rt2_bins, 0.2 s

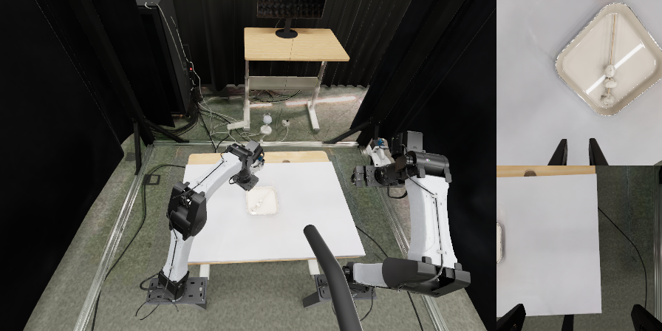R 279 -360 333, 45 -2 -89, -2 -100 0, 95. L 363 53 163, 13 -10 -99, -67 -74 -1, 21. Camera -121 70 924, 62 -3 -79, -2 -100 2

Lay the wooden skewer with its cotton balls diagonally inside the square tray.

0 128 128 128 128 128 128 0 128 128 128 128 128 128 197
